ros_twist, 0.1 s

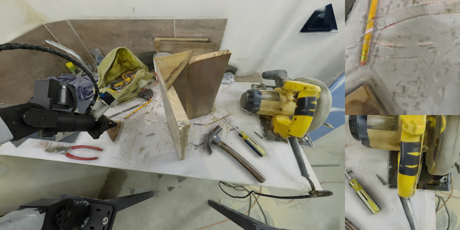R 279 -356 314, 46 1 -89, 0 -100 -1, 93. L 289 291 78, 43 -28 -86, -53 -85 1, 2. Camera 112 12 457, 53 11 -84, 11 -99 -6

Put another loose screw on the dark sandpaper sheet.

right_twist: {linear: {x: 0.000, y: 0.000, z: 0.000}, angular: {x: 0.00, y: 0.00, z: 0.00}}
right_gripper: {position: 0.093}
left_twist: {linear: {x: 0.013, y: 0.265, z: 0.005}, angular: {x: -0.01, y: 0.01, z: 1.36}}
left_gripper: {position: 0.000}
